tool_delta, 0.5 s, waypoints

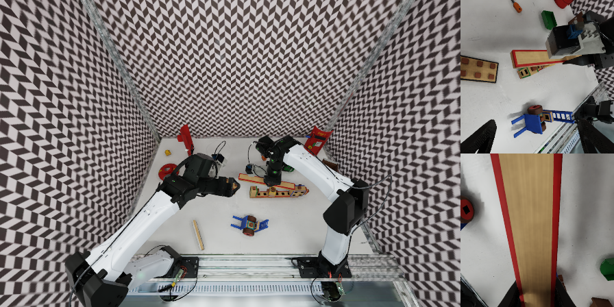R 175 644 352, 0 100 0, 21 0 98, 31. L -9 566 296, 66 68 32, 75 -54 -38, 85. Camera 797, -1 78 63, 100 1 0

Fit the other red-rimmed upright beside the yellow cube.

R441519510500499476469 L482532552481481482501
